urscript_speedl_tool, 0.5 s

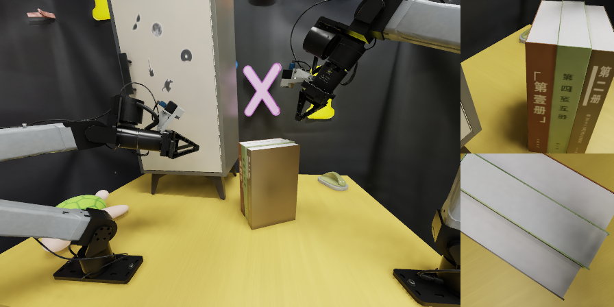R 195 35 495, -44 82 38, 67 2 74, 0. L -121 104 503, 89 26 38, 40 -3 -92, 75. Camera 384, -1 26 97, 100 5 0

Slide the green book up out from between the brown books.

speedl(in_tool([0.019, -0.031, 0.011, 0.04, 0.03, -0.08]), a=5) # right
rq_move(255) # right
speedl(in_tool([0.000, 0.026, 0.015, -0.10, 0.09, 0.06]), a=5) # left
rq_move(49) # left
